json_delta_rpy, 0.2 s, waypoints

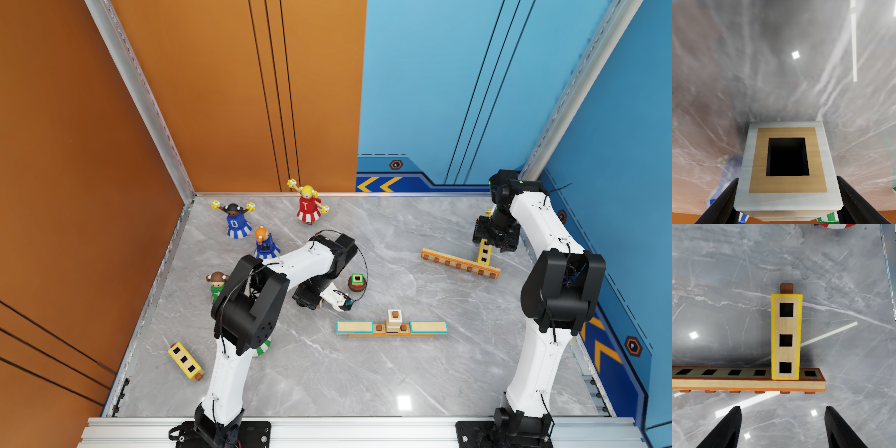R 445 -365 114, 14 -13 -98, -37 -93 7, 61. L 347 145 23, 15 36 -92, -92 39 0, 64. Camera -122 63 883, 64 0 -77, 0 -100 0

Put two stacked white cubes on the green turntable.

{"right": {"position": {"x": -0.1, "y": 0.1, "z": 0.0}, "grip": 0.66}, "left": {"position": {"x": 0.1, "y": -0.1, "z": -0.5}, "grip": 0.26}}
